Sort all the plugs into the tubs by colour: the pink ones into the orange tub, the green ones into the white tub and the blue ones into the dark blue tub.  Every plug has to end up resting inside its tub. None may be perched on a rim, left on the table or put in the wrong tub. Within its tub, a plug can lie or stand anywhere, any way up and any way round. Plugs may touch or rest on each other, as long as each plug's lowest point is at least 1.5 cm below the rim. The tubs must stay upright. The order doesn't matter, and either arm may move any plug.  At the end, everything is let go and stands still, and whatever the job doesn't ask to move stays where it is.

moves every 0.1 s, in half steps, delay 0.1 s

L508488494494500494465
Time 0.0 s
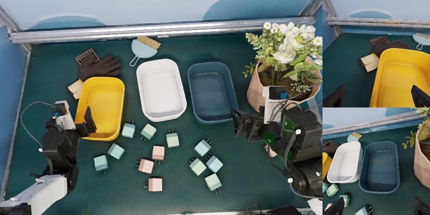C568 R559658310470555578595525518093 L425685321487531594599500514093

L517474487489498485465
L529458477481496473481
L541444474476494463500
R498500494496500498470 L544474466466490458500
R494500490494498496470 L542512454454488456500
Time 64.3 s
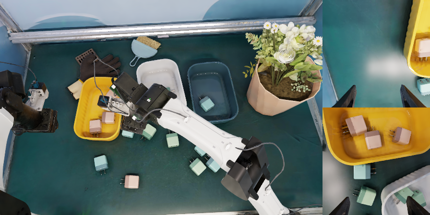C568 R473683314467592521521485597079 L406680305495599512600505500063

R483586487493508488500
R488574493495506488500
R488558495498504492500
R488550497500504492500
R490546500500502494500
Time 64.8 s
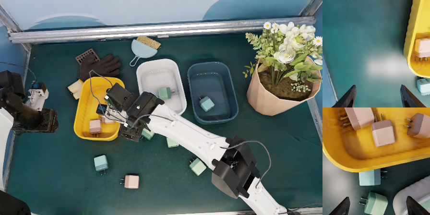C568 R471693311473595517524489597079 L406681305495599512600505500063

R490550500500502494500
R490548500498500494500
R490548502500500494500
R492548502500500492500
R494546500500500492500
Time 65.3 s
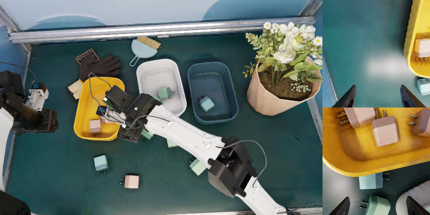C568 R471696311475595516525490596079 L406681305495599512600505500063

R492538500500500494500
R494534498
R494530500
R494530500
R494530498
R494530498
R494532498
R494532498
R494532498
R494532500
R496532500
R494532500
R494532500
R494532500
R496532500
R496532500
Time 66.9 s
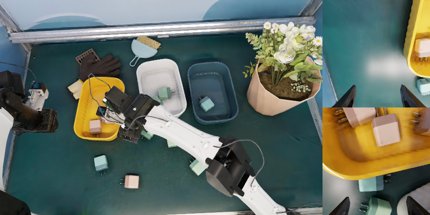C568 R471698311476596516525490596079 L406681305495599512600505500063

R496528500
R494522500
R494520500
R494520500
R496520500
R496520502
R496520502
R496520502
R496520502
R492524502500498494500
R488526503500496494500
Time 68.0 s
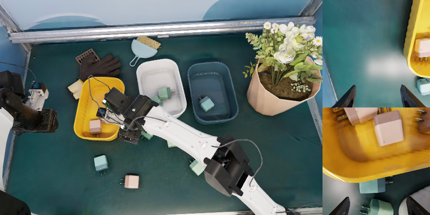C568 R470700310477596515524490596079 L406681305495599512600505500063

R488532501500496492500
R496534498498494492500
R498540500498496492500
R498544500498496494500
R498542502
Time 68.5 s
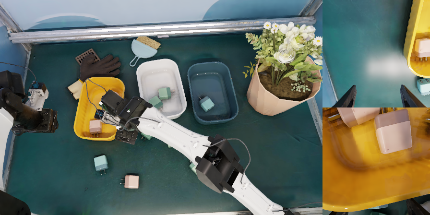C568 R468706311479597515523490597079 L406681305495599512600505500063

R498536502
R496528504
R496528502
R498528500
R502530500
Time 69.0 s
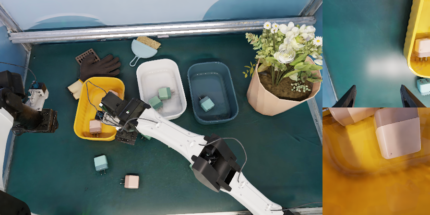C568 R467710312480597515523490597079 L406681305495599512600505500063

R504528498500496498460
R504524498500496498460
R504518498500496498468
R504518498500498496468
R504518498500498496468
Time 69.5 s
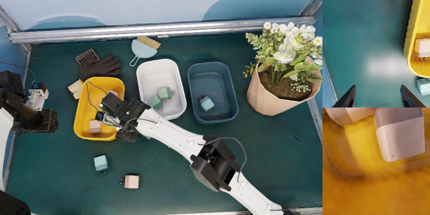C568 R467711312479597515523490597062 L406681305495599512600505500063

R508506496
R508494494
R516466493
R523438489
R531412483
R533386484
R525382489504498504490
R518392493506496506490
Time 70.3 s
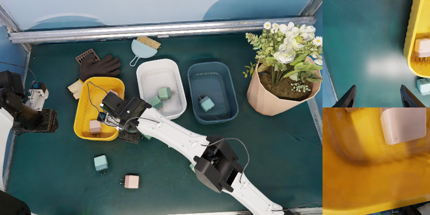C568 R471706309483598512523492597062 L406681305495599512600505500063

R512422497506496506490
R510450496
R508464498
R506466498
R506466498
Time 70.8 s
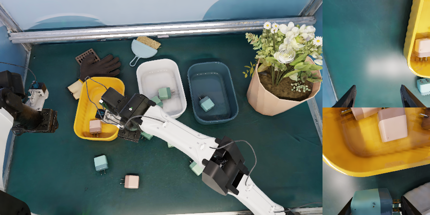C568 R471698309482597513522491597062 L406681305495599512600505500063

R506466498
R506466500
R506466502
R506466502
R506466500
R504466500
R504466500
R504466500
R506466500
R506466500
R504468500
R504474500
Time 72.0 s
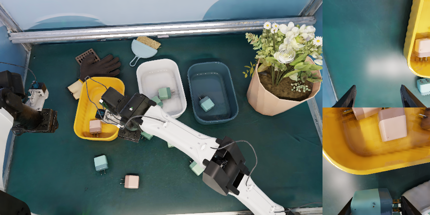C568 R472697309481597514522491597062 L406681305495599512600505500063

R506478500
R504478500
R504478498
R504478498
R504478500
R504478500
R504478500
R504478500
R514466507502500502490
R521454511502502502490
R537434522502504502490
R550414536502508506490
R554406541502508506490
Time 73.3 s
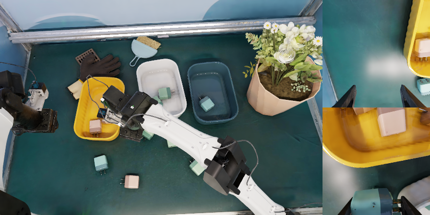C568 R474695310483598513523491597062 L406681305495599512600505500063

R564412545502510508490
R566428541500508506490
R567446531496508504490
R572464534496508504490
R574476536494508504490
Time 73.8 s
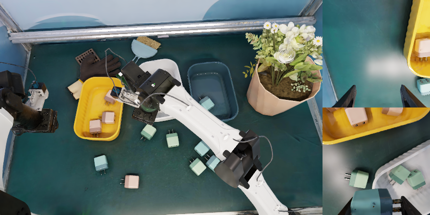C568 R486684320482597515531491594062 L406681305495599512600505500063

R570478535496508506490
R566478541498508508490
R568480541498508508490
R560478541500506508490
R562478543500506508490
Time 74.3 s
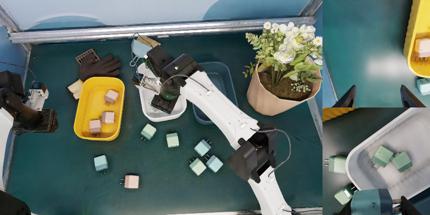C568 R501683329484598513540495592062 L406681305495599512600505500063

R564478543500508508490
R560478539500506508490
R564480539500508508490 L502500496500502500500
R566480539500508508490 L506500494500506500500
R562480537498506508490 L510500494498508500500
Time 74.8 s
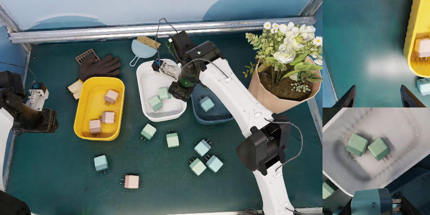C568 R515683339483598513547496588062 L407681305496599512600504500063

R564482539498506508490 L518496491500514502500
R564488543498508508490 L529494485500520502500
R560508537494506504490 L533494482498522502500
R560538533488506501490 L541492482498526504500
R559556531488506501490 L545494478498530504500
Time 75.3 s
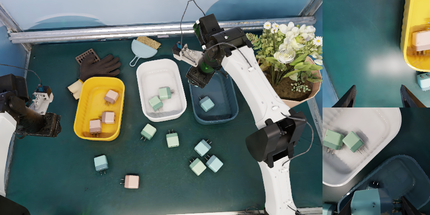C568 R529678349481597517555496584062 L409681303496599511600505492063

R547554522488504503490 L539498478496526504500
R535566520492502504490 L535496478496526504500
R525582517494502504490 L535496478496528504500
R515588515494500504490 L535498474496528504500
R507586516 L540496470496530504500
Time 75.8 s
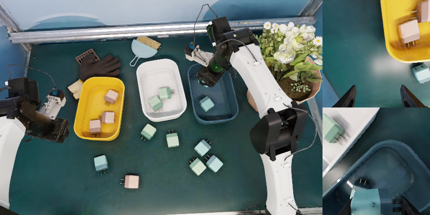C568 R538690352483598512559501581062 L417681300497599511597506477063

R503582522506498508490 L542496470494530504500
R501576516504498506490 L535498474494526504500
R497564516506498506490 L538500470494528504500
R495554520508498506490 L542500466492532506500
R495552514504498506490 L550498462492538506500
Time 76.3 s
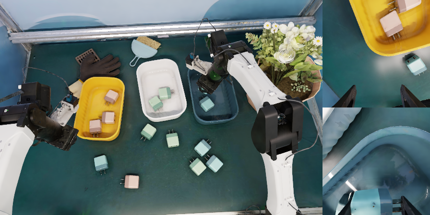C568 R540704353483598511559501581062 L424681295497599510592507461063

R498546508 L552496462494540506500
R498534506502500506514 L550498458492538504500
R500530502500500504513 L548500458492538504500
R502512498498500504511 L550500460492538504500
R500490500 L550500458492538506500
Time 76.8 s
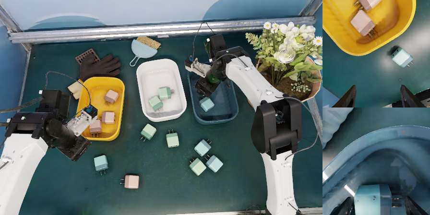C568 R539708354482597514559500581074 L434680290498600509579507440063

R502462494 L546500460492536506500
R503432488 L542498462492534504500
R503428486496500502500 L530500467494526504500
R504416466 L528500469494524504500
R506410450496502500500 L530500467494526504500
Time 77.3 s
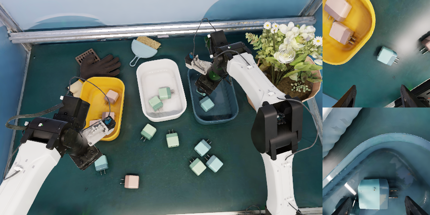C568 R539703354482598513559500581074 L443680285498600507565507424063

R507410436494502500500 L532500469492526504500
R510428422492504498489 L532500467492526504500
R511452406490506496489 L532500467492526504500
R509472398488506493494 L530500467494526504500
R507482402490506494500 L530500465494526504500
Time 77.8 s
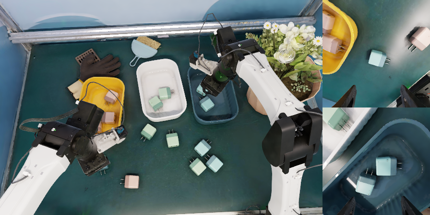C568 R541689343483598511560501580064 L450680281499600506552506415063

R508486408494508494500 L530500465494526504500
R508490414496508494500 L530500467494526504500
R508490416498508494500 L530504467492526504500
R506490418498508494500 L530508467492526504500
R508492420498508496500 L530510467492526502500
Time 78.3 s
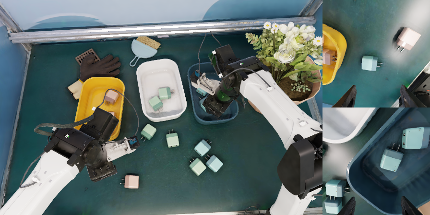C568 R543687323489599505562503578064 L457680277499600505537505407063

R508494418498508496500 L530518467492526502500
R510496416498508494500 L534524468492526502500
R510496416498508494500 L535526472494526500500
R508496414496508494500 L539534474494526500500
R510498412496510494500 L539542476494526500500
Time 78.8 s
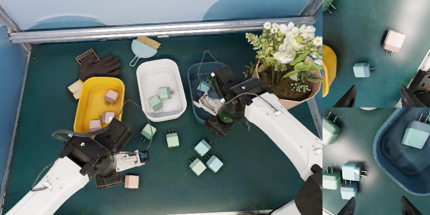C568 R544686306493600503564502577064 L463684271498600503522503402063

R512500414496510494500 L539546478494526500500
R514504409494510492500 L539548480494526498500
R514508409494510492500 L541548482496524498500
R514510417492510492500 L537544484496522498500
R516528427492510492500 L533542486496518498500
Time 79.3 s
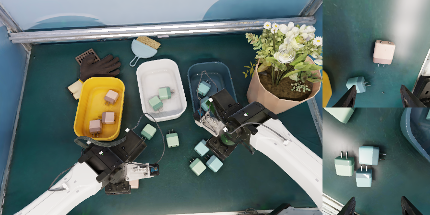C568 R544686290496600502566501575064 L469692267498600501507501400063

R515540441494510492500 L525536489496514498500
R515548447494508494500 L520532491498512498500
R508534468498508496500 L516524493496510498500
R503528484502506500500 L512522493496506500500
R500528492504504500500 L510520494496504500500
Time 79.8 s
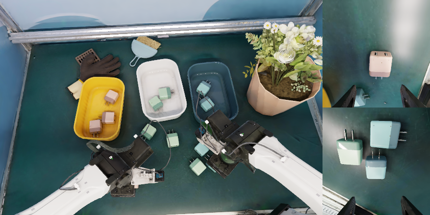C568 R546693279500600497569502573064 L472697266499600501500501400063

R504530490 L506520492496504502500
R504528492 L506518490496504502500
R502522494 L506516490496504502500
R502520494 L504514490496504502500
R502520494 L502514492494502502500
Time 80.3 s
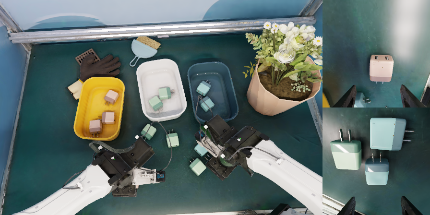C568 R546698278500600498569501572064 L473699266500600502499502400063

R504522494 L502514490494502502500
R504520494 L502514490494502502500
R504516494 L502514490494504502500
R504514494 L502512490494502502500
R506512492 L502510490494504502500
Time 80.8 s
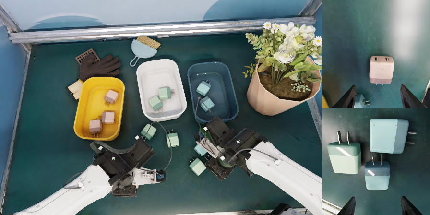C568 R546700278499600499570501572064 L473700266500600502499502400063

R506512492 L502508490494504502500
R506512490 L502508490494502502500
R508510490 L502508490494502502500
R508510490 L502508490494502502500
R508510490 L502508490494502502500
R508510490 L502508490494502502500
R508510490 L502508490494502502500
R506510492 L500508492
